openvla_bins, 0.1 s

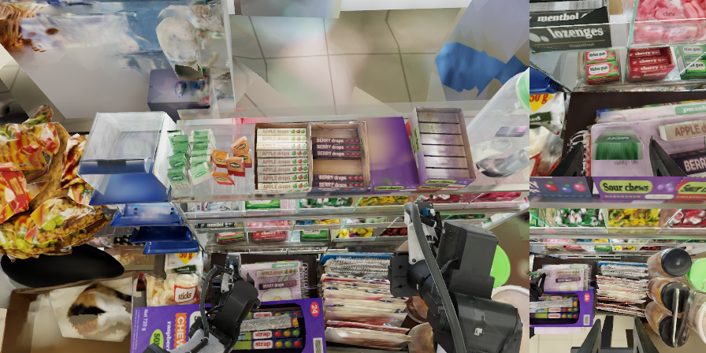R 246 147 670, -1 -9 100, 100 -4 1, 27. L -76 262 978, 3 -35 94, 100 3 -2, 57. Camera 1132, -1 -41 -91

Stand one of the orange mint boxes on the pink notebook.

128 128 128 128 128 128 74 129 123 121 132 130 127 159
